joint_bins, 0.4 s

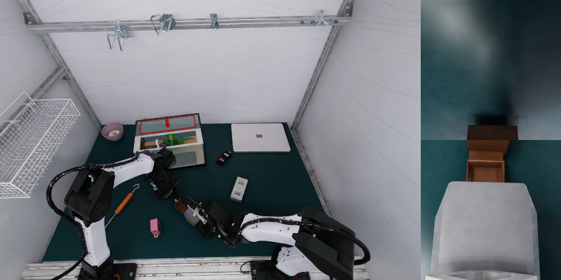R joints 60 78 29 -1 5 5, 174 -28 43, 39 51 -76, 80 -61 0, 58. L joints -28 113 76 -59 26 -80, 261 85 40, -27 -35 -90, 79 -61 0, 13. Camera -129 -75 856, 67 0 -74, -2 -100 -2

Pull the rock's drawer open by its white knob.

128 128 128 128 128 128 47 135 131 133 123 127 136 10
